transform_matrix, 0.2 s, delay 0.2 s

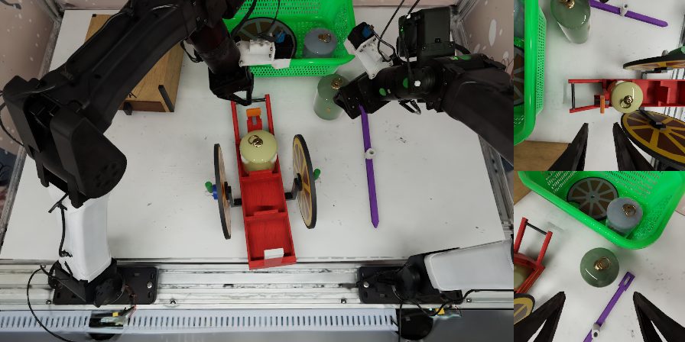R 385 -205 139, 47 33 -82, 58 -82 0, 87. L 348 26 179, -8 -32 -94, -98 -13 12, 31. Camera -1 0 700, 34 0 -94, 0 -100 0
right matrix: 0.667 0.577 0.471 0.385 0.474 -0.817 0.328 -0.205 0.574 0.004 -0.819 0.139; gripper: 0.087
left matrix: 0.159 -0.984 -0.076 0.348 -0.938 -0.127 -0.323 0.026 0.308 0.123 -0.943 0.179; gripper: 0.031

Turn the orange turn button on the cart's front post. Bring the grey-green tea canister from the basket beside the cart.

right matrix: 0.643 0.602 0.474 0.387 0.479 -0.798 0.365 -0.198 0.598 -0.008 -0.801 0.141
left matrix: 0.154 -0.984 -0.086 0.347 -0.947 -0.122 -0.297 0.029 0.282 0.127 -0.951 0.174; gripper: 0.030
